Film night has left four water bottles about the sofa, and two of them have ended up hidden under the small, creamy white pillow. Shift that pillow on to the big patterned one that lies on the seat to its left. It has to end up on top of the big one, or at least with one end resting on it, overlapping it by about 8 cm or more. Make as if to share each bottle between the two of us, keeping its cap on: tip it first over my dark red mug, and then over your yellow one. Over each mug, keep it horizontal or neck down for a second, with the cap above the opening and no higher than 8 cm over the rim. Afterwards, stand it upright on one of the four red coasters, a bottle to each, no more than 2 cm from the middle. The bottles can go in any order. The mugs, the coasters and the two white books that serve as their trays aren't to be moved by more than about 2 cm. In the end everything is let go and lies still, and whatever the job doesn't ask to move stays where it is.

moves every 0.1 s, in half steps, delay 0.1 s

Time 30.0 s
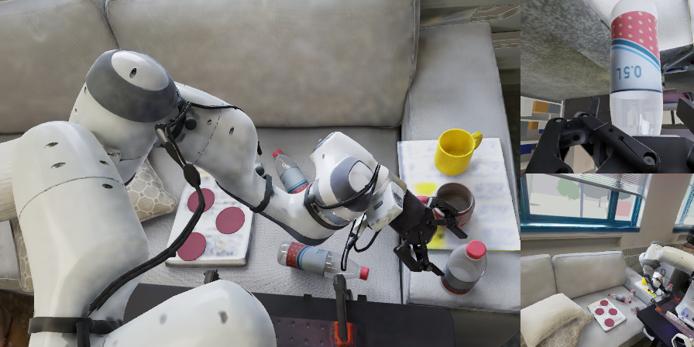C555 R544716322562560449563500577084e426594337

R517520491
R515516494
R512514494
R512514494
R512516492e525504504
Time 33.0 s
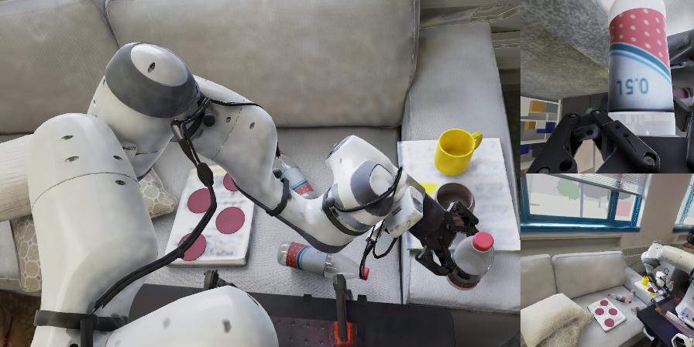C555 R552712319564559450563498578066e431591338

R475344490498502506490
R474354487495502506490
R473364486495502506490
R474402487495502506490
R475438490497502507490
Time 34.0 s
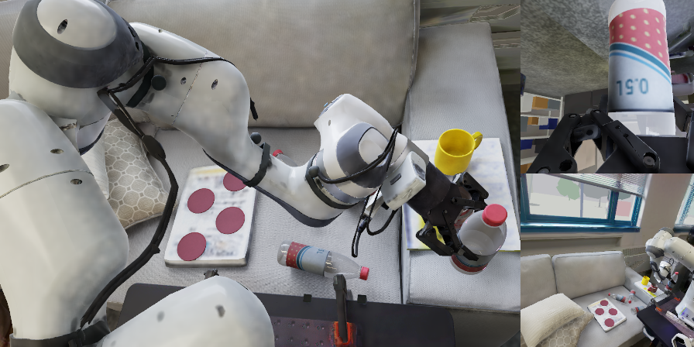C555 R550684318562560450563499577066e425568333

R493482502
R494490501
hold
hold
hold
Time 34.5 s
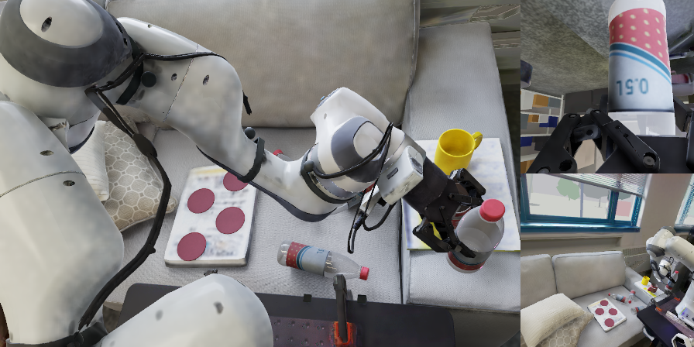C555 R549682318562560449563500577066e424566332

R504502501
R504502501
R503502502
R503502502
R504502501
R504502501
R504502501
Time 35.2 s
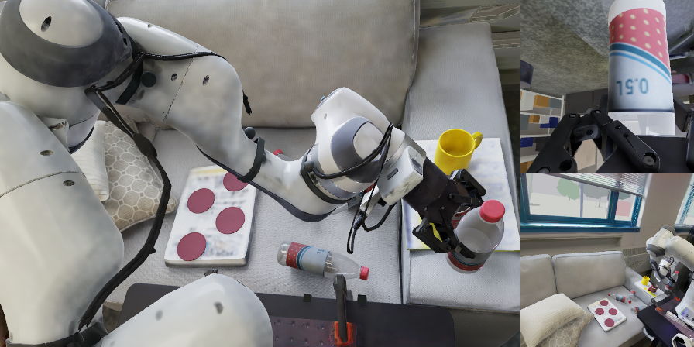C555 R549682318562560449564500577066e424566332

R503506502496496502490e503506502
R505512504488490506490e508510506
R503524505475482516490e515516510
R505538507458472523490e526524516
R508550509444462532490e538532520
R513560513430454539490e548538526
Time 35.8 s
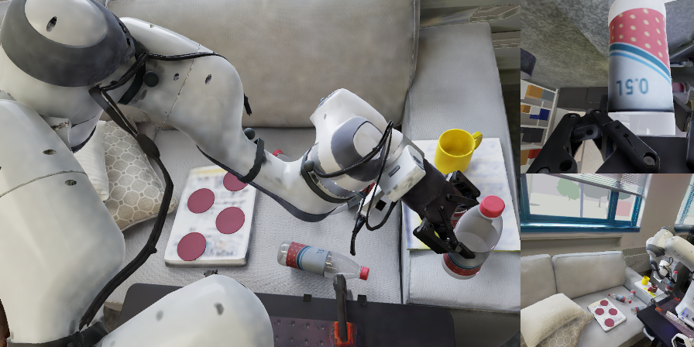C555 R548684318561559447555515582066e425567333

R517566514420446546490e557544528
R522570517412440550490e563550527
R527570521405436552490e568554527
R530570524401436554490e570556525
R533568529401436554490e572556522
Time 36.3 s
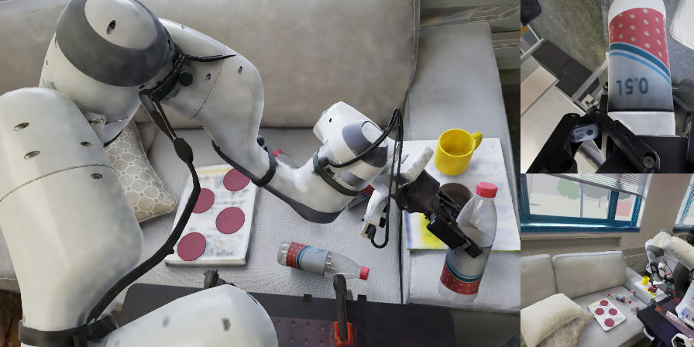C555 R549694320565550442514567573066e434572336

R537564534403436551490e572556519
R538560538406438548490e570556515
R537556543412440543490e568552511
R536552544419446538490e564550510
R533548545428452532490e557546505
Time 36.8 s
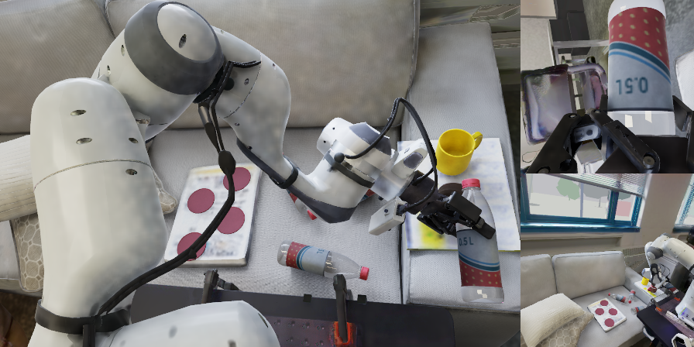C555 R555703327573538444467592520066e445579339

R529542541439460525490e550542504
R522538533451468520490e542536502
R515532522467478512490e532530502
R508526512479486507490e520522501
R503520502489492501490
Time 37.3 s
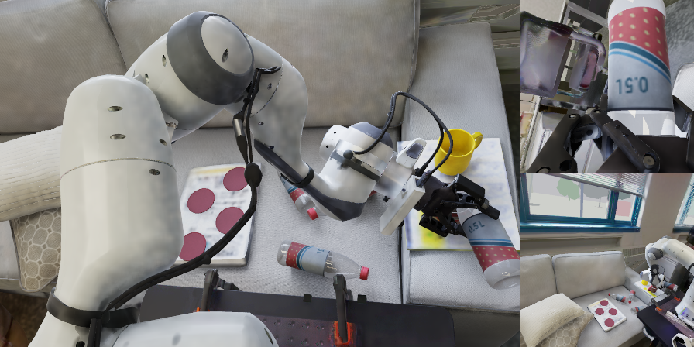C555 R559707334580532449453587482066e452584339

R498518499493494499490
R497516498496496499490
R495516496
R497514495
R498512496
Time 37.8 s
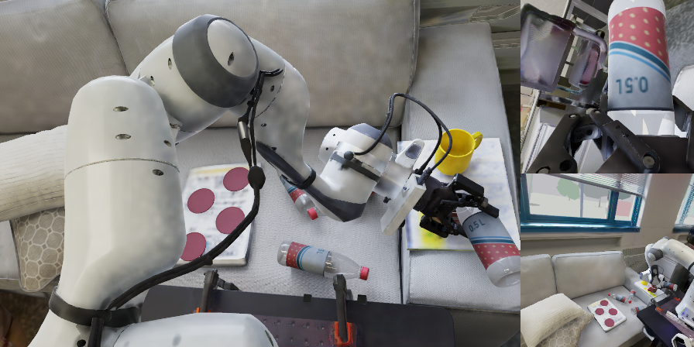C555 R560708334581531450453585477066e452585340

R501506498
hold
hold
hold
hold
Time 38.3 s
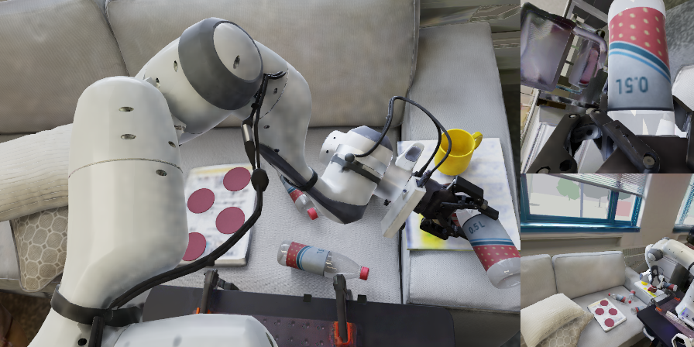C555 R560709334581530450454585477066e453586340

hold
hold
hold
R498500499
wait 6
R505496517509500502490
R508494535519500505490
R514492565532500508490
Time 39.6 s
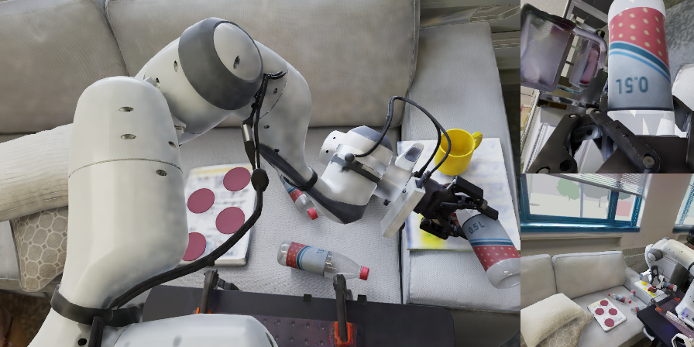C555 R560709334581531450454586478066e453586340

R523488587542500511490
R522486572535500510490
R525486574524500509490
R524490578513500506490
R524496588506500505490
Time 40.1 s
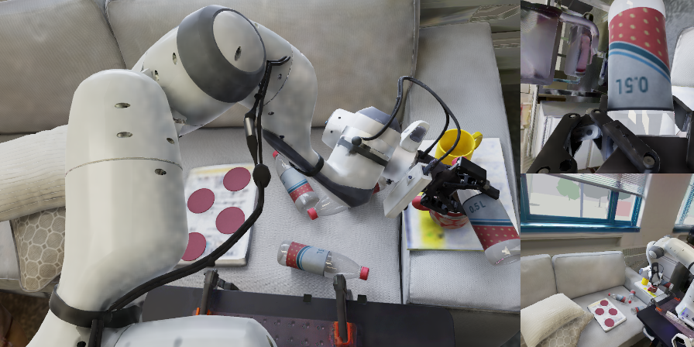C555 R563707346580541457452587494066e456582339

R522502597488500503490
R522506597470500499490
R523512590463500498490
R521524583460500499490
R516530557472500500490
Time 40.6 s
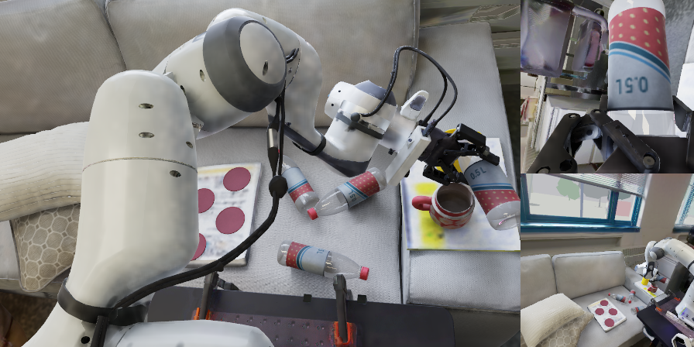C555 R566703362581535453454588486066e460587339

R512532533482500503490
R509530517491500505490
R505522509493500505490
R502516507495500506490
R498514506495500506490
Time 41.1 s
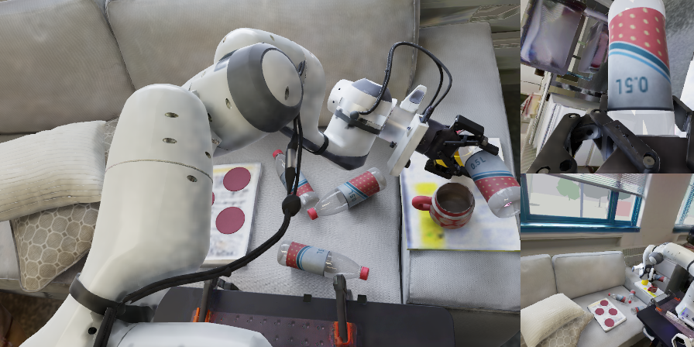C555 R568706367582529451456587478066e463596338

R496512505498500506490
R498510503
R500506500
hold
hold
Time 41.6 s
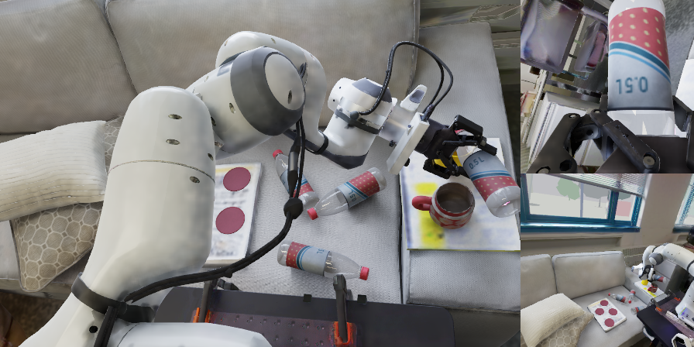C555 R568707368581531450454586477066e463597338

hold
R500482503509500502490
R499468504520500503490
R499446504533500506490
R496426499545502508490
R489410491551502510490
R480402487551502510490
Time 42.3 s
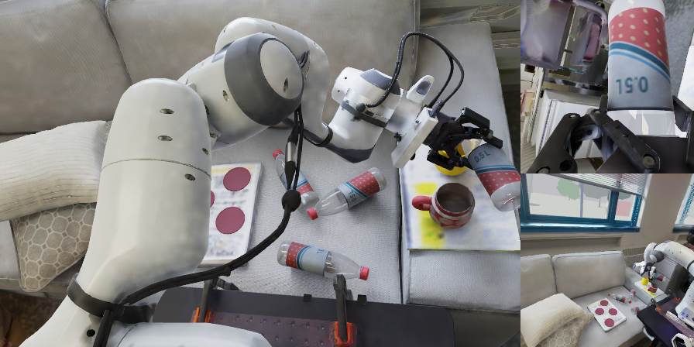C555 R571703371580539455452587489066e464590338

R471406482548502510490
R465416477545502511490
R462442474534500509490
R463464473521500506490
R466482475512500504490
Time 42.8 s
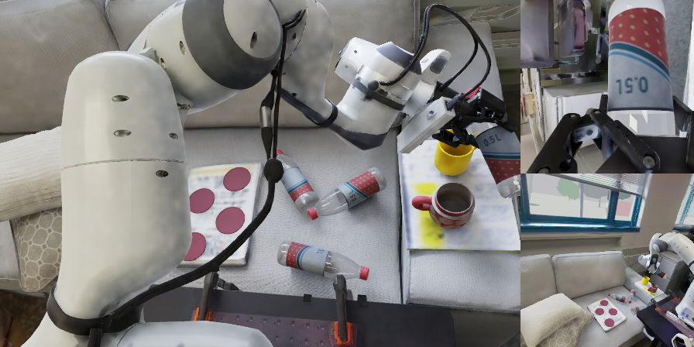C555 R572690372578553466447584510066e462571336

R469490481507500501490
R474492487506500499490
R479490491506498499490
R485488490
R492490488
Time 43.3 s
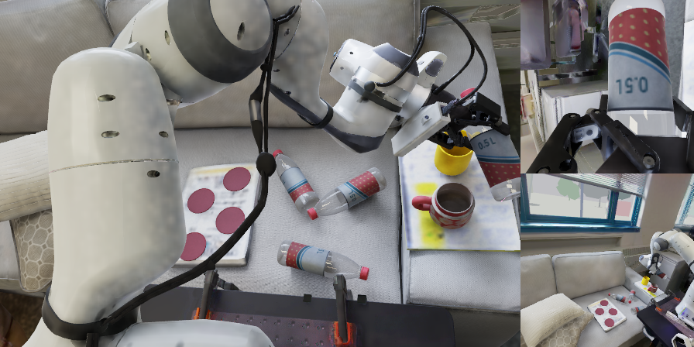C555 R569689370578554468447584513066e461567335

R496492489
R501498493
hold
R503504502
R502504504
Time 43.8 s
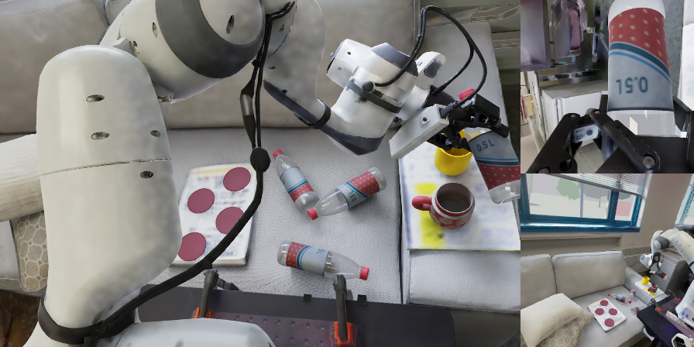C555 R568687369577555469446583514066e460564334

R503504505
R503504505
R503504505
R503504505
R503504505
R503504505
R497504510501500498490e498506503
R477508525505502497490e485510506
R444514547512502494490e463514508
R403520573519504492490e433520513
R359528592526506490490e405526513
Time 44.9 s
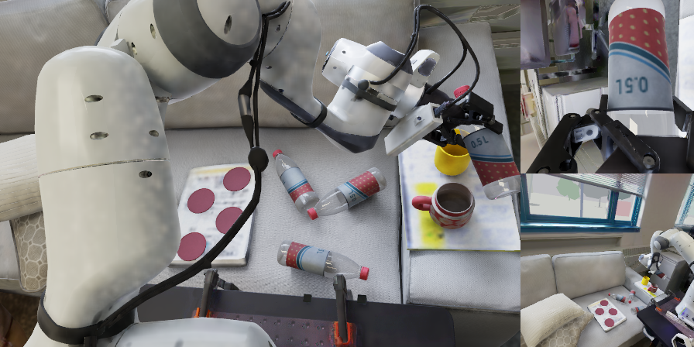C555 R564688373578556471447583517066e457565335

R318532606533508488490e378534512
R286536608538510484490e357540506
R257538603544512484490e341544493
R233540591549514483490e330548479
R214544573552514486490e322552463
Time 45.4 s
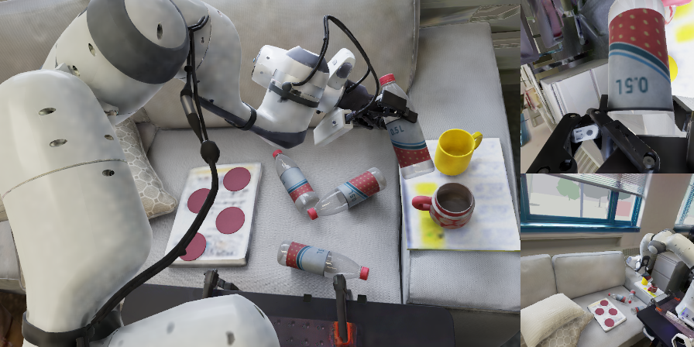C555 R527694394580557483452579538066e435569335

R301530541537512489490e374540468
R292532523539512490490e373542454
R280536506545514492490e371544440
R240542492553516494490e356550418
R301530487539512496490e387540430
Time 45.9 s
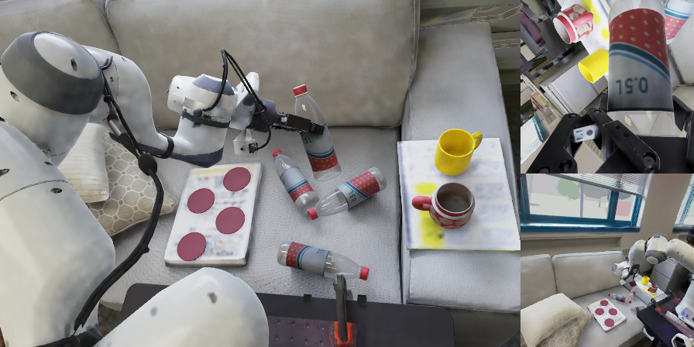C555 R478702403582558496457565562066e408575327

R284532466541512494490e381544412
R283536444545514498490e386546399
R265540425550514502490e384548379
R254542404552514503490e386550360
R267540385552512503490e395552349
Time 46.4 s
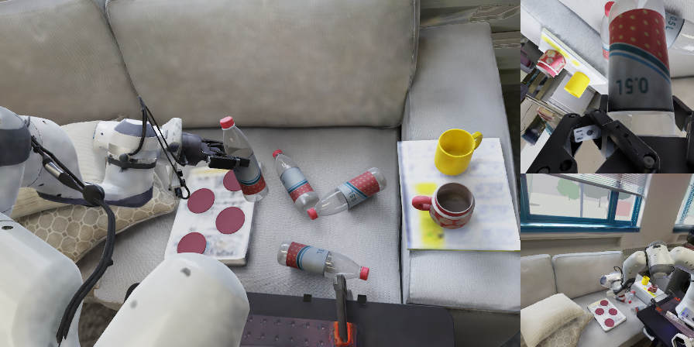C555 R431710395580559509460543581066e386582309

R296536378547512505490e414550352
R333532382543512504490e433546362
R370528394537512504490e451542382
R402522411530510504490e467536404
R434518432523510503490e479530427
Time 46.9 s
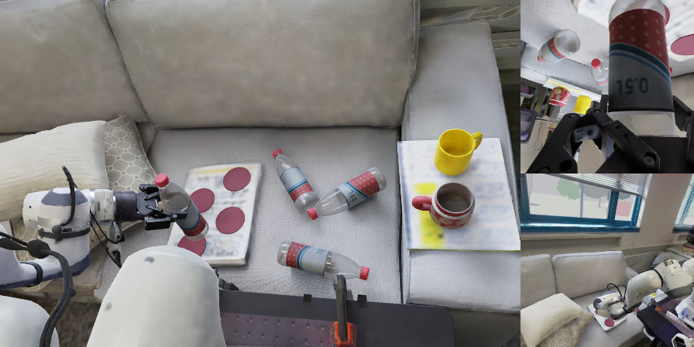C555 R391717372577559522461517591066e371588283

R464510456516510502490e488522454
R491504480508508499490e495516478
R505500494504508498490
R512498502501508498490
R511498499500508500490
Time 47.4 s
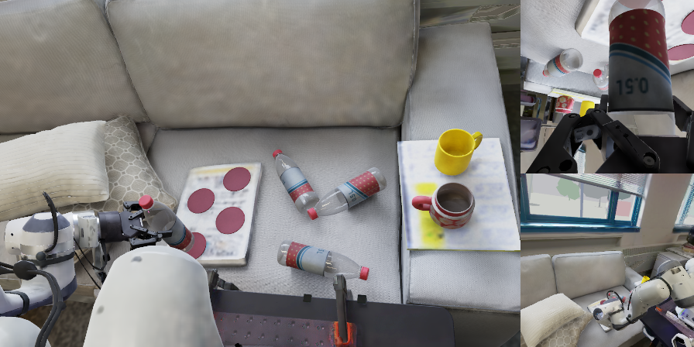C555 R383719365577559526462508592066e368591275

R508500496498506499490
R508502493498506499490
R507502495
R504502498
hold
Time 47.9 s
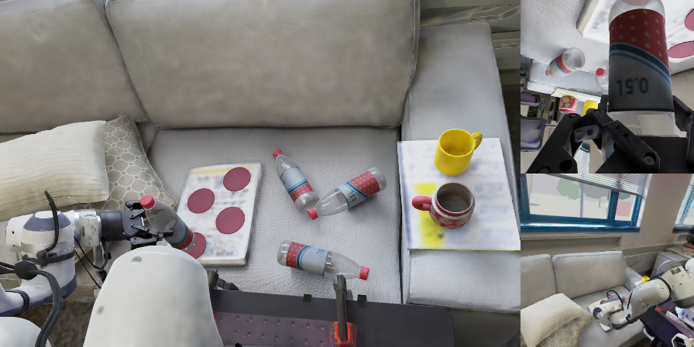C555 R384719364577558525465508593066e369591275

hold
hold
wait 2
R499518502
R498532503
R496542505
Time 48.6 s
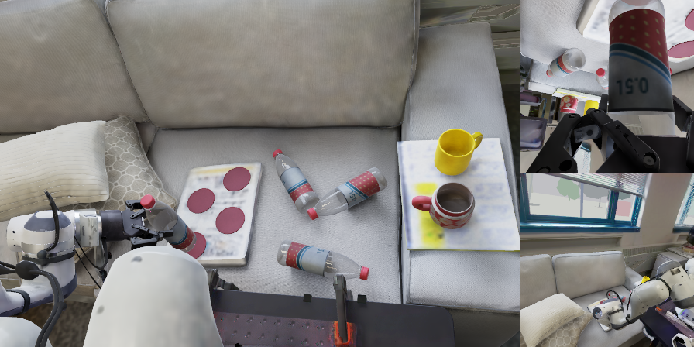C555 R384720365578558524465507593066e369592275

R496546505
R496544502
R496532499
R494526498
R494522495e507508523
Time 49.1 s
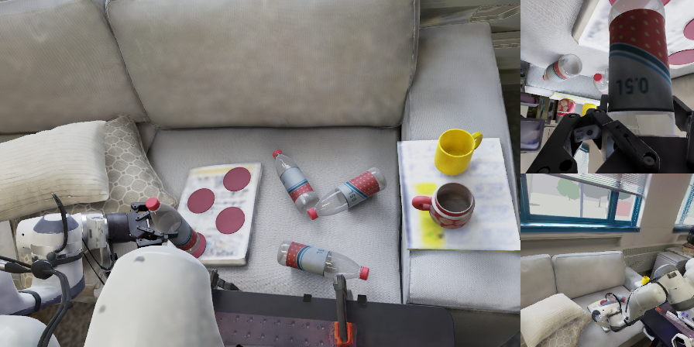C555 R384726366578558525464508593066e369598277

R495524493e507506526
R497520495
R498518499
R498516499
R497512498
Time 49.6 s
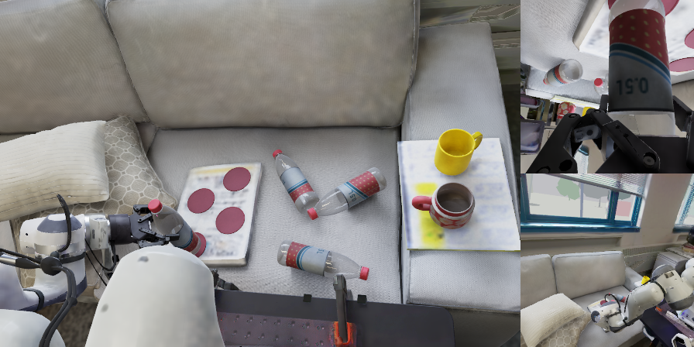C555 R384729366578559523465510593066e370599279

R498510496
R498506496
R500504497
R500502497
hold
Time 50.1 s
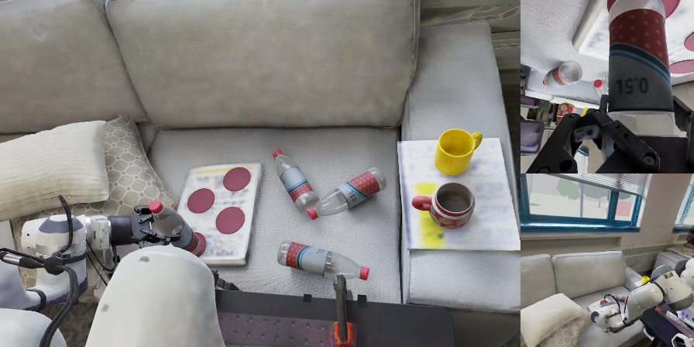C555 R384730366578559523465510593066e370600280

R500502497
hold
hold
hold
hold
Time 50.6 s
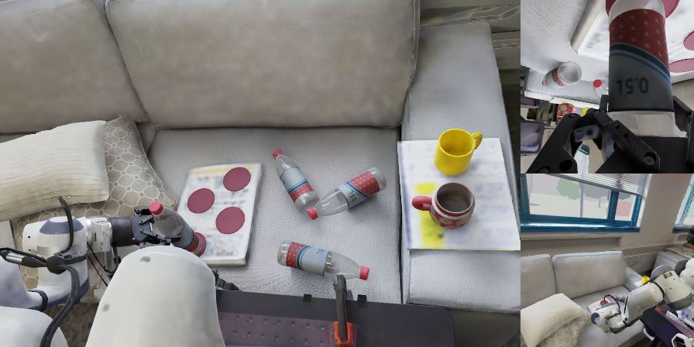C555 R384731366578558524465508593066e370601281

R500498497
R500498497
R498496496498500499518
R498496496498500499518
R497496498498500499518
R497498498499500502513
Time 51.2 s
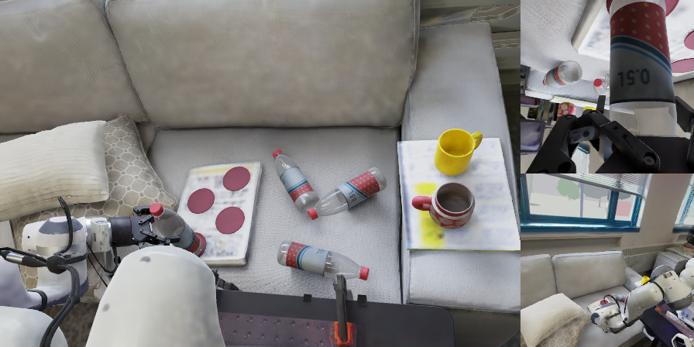C555 R384730366578557524465508593076e370600281

R476486491499500502505
R458474485e499478502
R436444477e495456493
R421418470
R429392474
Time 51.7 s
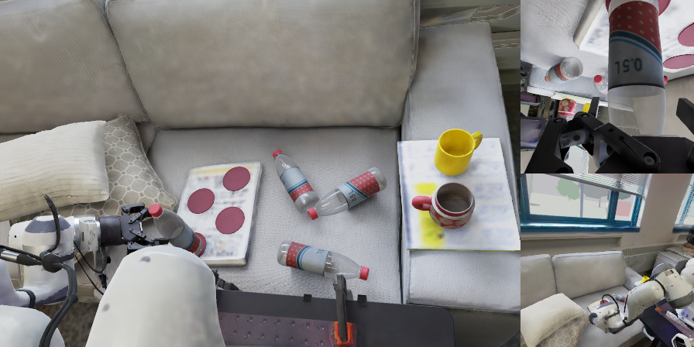C555 R378724364578557524465509593084e370596280

R443376475
R462366477
R481362479
R493358479
R499358479
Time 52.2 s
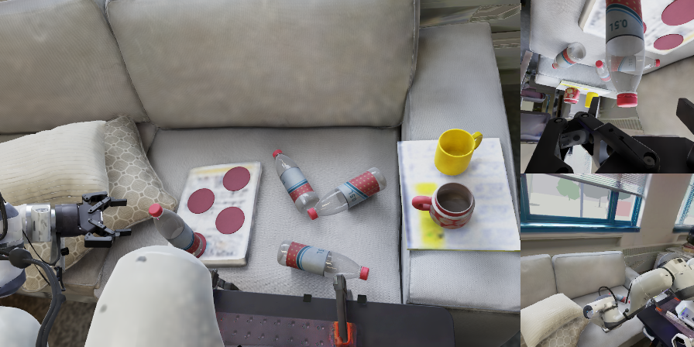C555 R366701363578558524466507594084e370581277

R502358478496496499500
R502358478496496499500
R500358477494496501500
R499360479494496501500
R496360479493496502500
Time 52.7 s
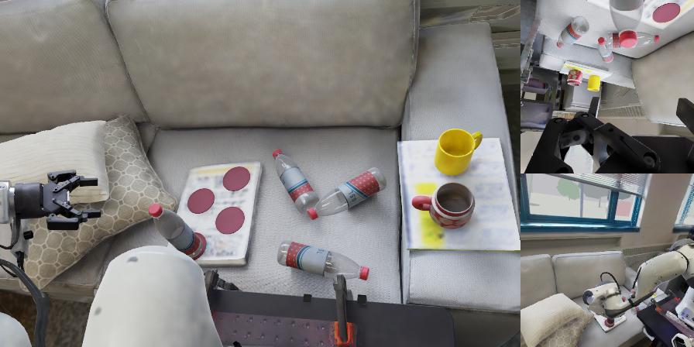C555 R364673362579557524467506594084e373563272

R496362479493496502500
R495372481493494502500
R495382481493494502500
R497424482494494501500
R498464483494494501500
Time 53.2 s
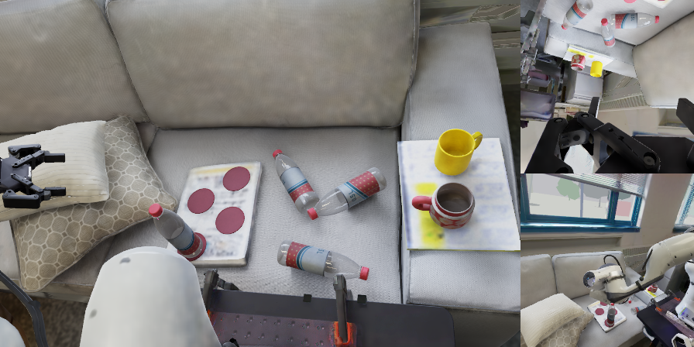C555 R363647361579557523467507594084e379549268

R500494484494494501500
R502510488496494499500
R500512490496494499500
R496510492497494500500
R494508495497494500500
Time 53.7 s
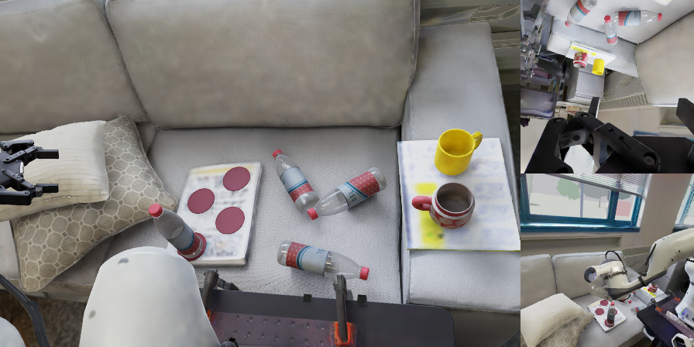C555 R363643360579557522467508594084e381546267

R493506499
R493506502
R496506505
R498506503
R499506502
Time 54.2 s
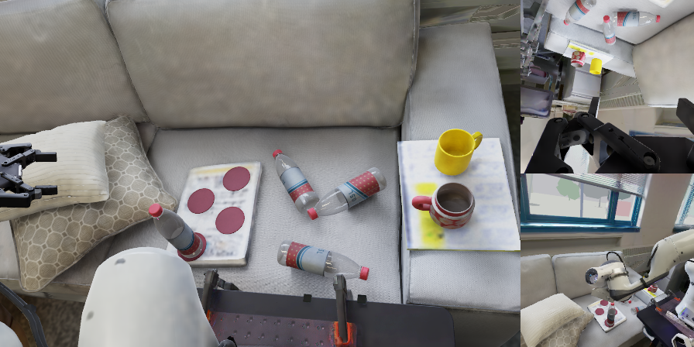C555 R363643359578557524465509593084e381546266

R499504502
R497504500
hold
hold
hold
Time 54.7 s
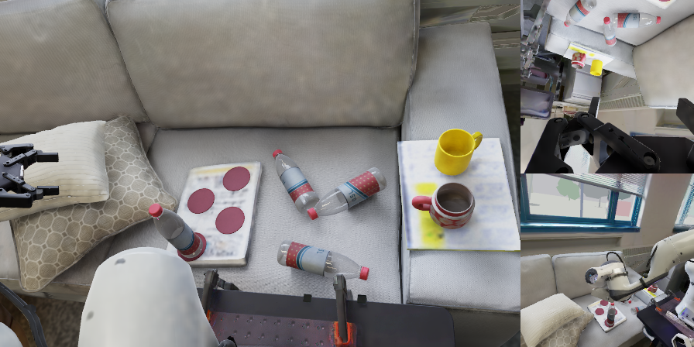C555 R363644359578558524465509593084e381546266

hold
hold
hold
hold
hold
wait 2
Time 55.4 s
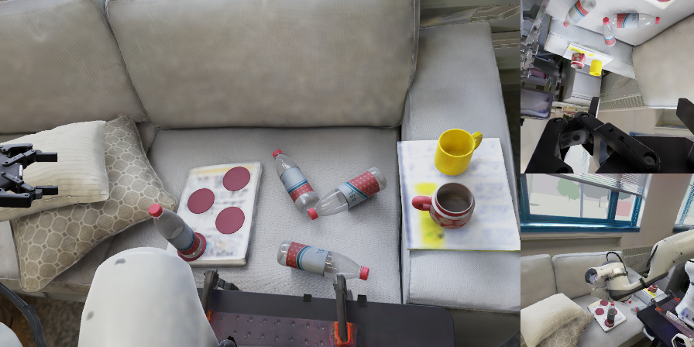C555 R362644359578558524465509593084e381546266

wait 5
R505504504502502501500e502500504
R510518516502506504500e499506517
R522540536502512507500e494516536
R535568562504520514500e491528562
R549598586506528518500e493542589
R567624605508538522500e497556613
R584646616510546526500e505568635
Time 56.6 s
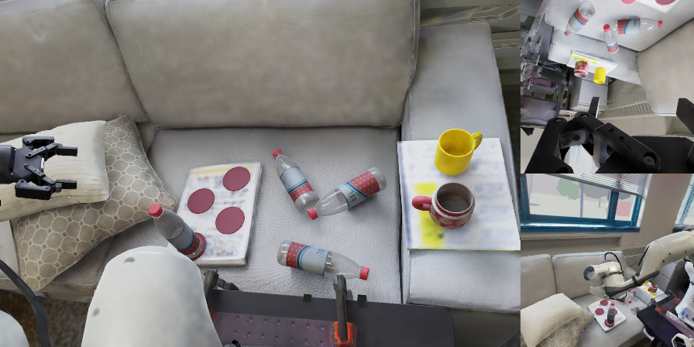C555 R368653367577562516474507596084e380550274

R602664622513552528500e518578647
R617678622515558530500e535584658
R632690616515566532500e555590665
R643696606517572534500e575596665
R653698597518576535500e597598660
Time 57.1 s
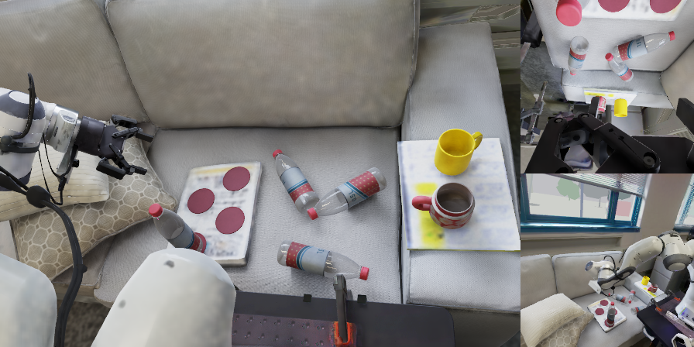C555 R392683389567574495507500600084e386563301

R659694586521580535500e616600649
R660688572522582533500e630598635
R659678558523584532500e640596617
R651664544523584532500e646592596
R642650534523582529500e644586576
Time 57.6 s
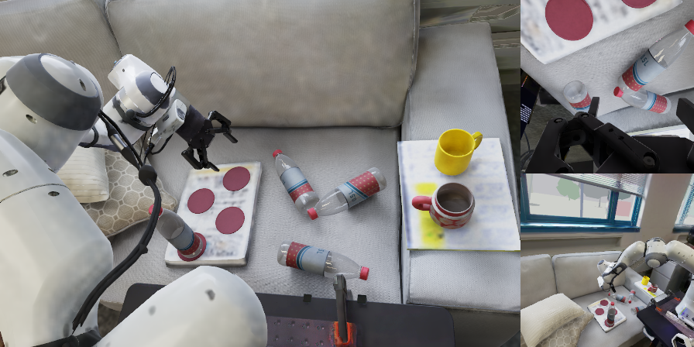C555 R426718403541588476555497583084e408580327

R629630524522578523500e636580557
R612612517521570519500e621570541
R590592513517562517500e602560526
R562570509514550511500e577548516
R535548507511536506500e551534507
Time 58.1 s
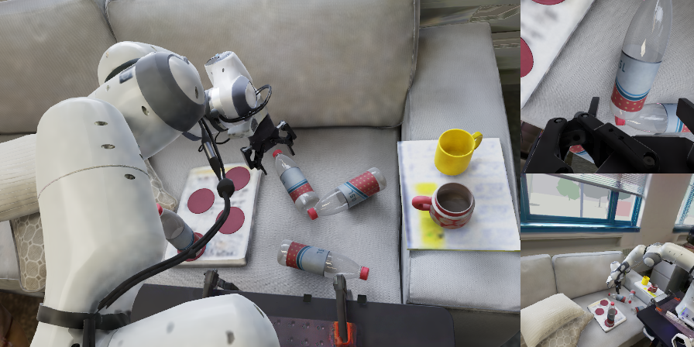C555 R453739406516595473586500551084e431593338

R508530506507522503500e523520503
R491516505504512501500
R485510503503506500500
R484508500
R490508497
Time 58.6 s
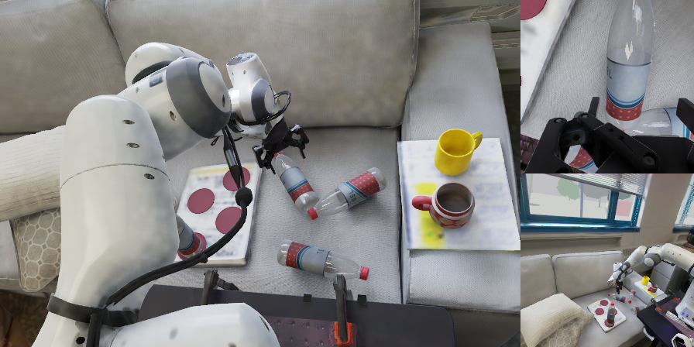C555 R457743408510596475591501542084e438597339

R494508495
R497508495
R497506498
hold
hold
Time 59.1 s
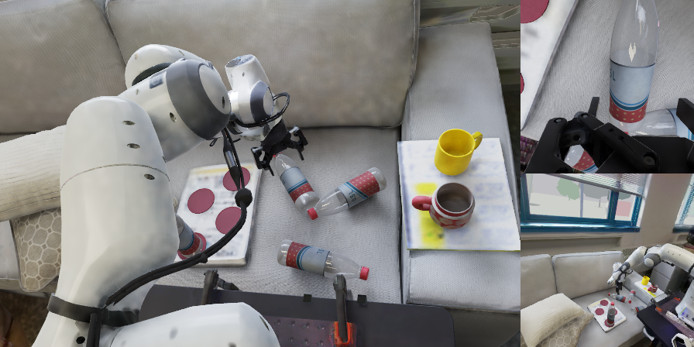C555 R456744407510596475591501540084e437597339

hold
R504498501
R504498501
R504498498
R504498498
R504498498
R504498498
R504498498
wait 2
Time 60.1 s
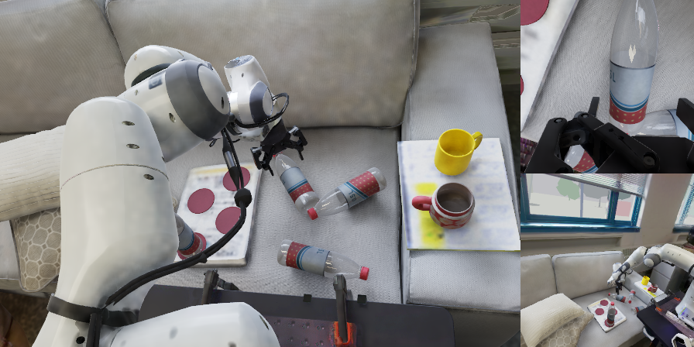C555 R456744407510596475591500540084e437598339

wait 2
R505528494502498501500
R509556489
R509556489
R509568489503498502500
R505566497
R503562500e506564489
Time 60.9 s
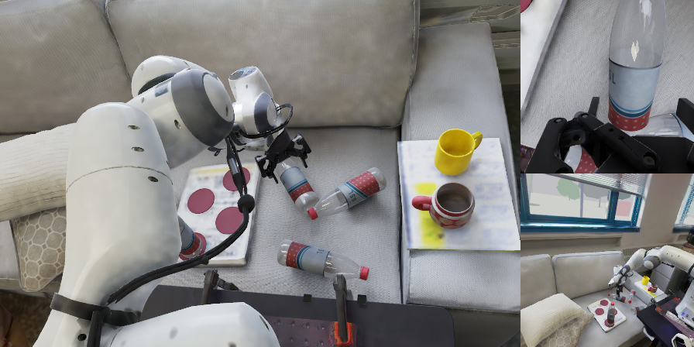C555 R458751404512596476591499541084e437602338

R500556503e506562489
R498550506
R497536510
R495532509
R495528509
